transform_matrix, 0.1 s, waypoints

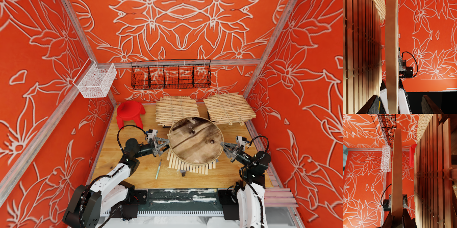R 206 -218 231, 66 75 1, 1 0 -100, 9. L 209 76 243, 26 -96 2, -2 1 100, 54. Camera -159 35 909, 66 2 -75, 0 -100 -3
right matrix: 0.753 0.014 0.658 0.206 -0.658 0.005 0.753 -0.218 0.007 -1.000 0.013 0.231; gripper: 0.009
left matrix: 0.964 -0.021 0.264 0.209 0.264 0.013 -0.964 0.076 0.017 1.000 0.018 0.243; gripper: 0.054

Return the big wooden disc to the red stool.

right matrix: 0.753 0.015 0.657 0.206 -0.657 0.004 0.753 -0.218 0.009 -1.000 0.013 0.231; gripper: 0.000
left matrix: 0.962 -0.011 0.271 0.212 0.272 0.003 -0.962 0.062 0.010 1.000 0.006 0.234; gripper: 0.013
